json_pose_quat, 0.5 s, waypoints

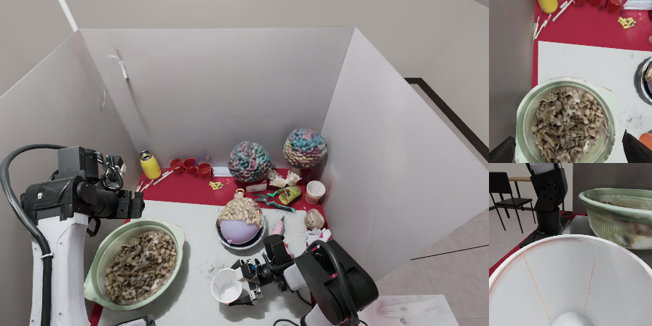R 127 7 66, -27 95 -16, 96 27 0, 77. L 273 277 307, 47 1 -89, 0 -100 -2, 92. Camera -60 -24 861, 65 -3 -76, -3 -100 1
{"right": {"position": [0.127, 0.007, 0.066], "rotation": [0.518, -0.459, -0.607, -0.391], "gripper": 0.077}, "left": {"position": [0.273, 0.277, 0.307], "rotation": [0.007, -0.971, 0.003, -0.240], "gripper": 0.092}}

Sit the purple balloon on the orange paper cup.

{"right": {"position": [0.127, 0.006, 0.064], "rotation": [0.513, -0.463, -0.608, -0.391], "gripper": 0.091}}
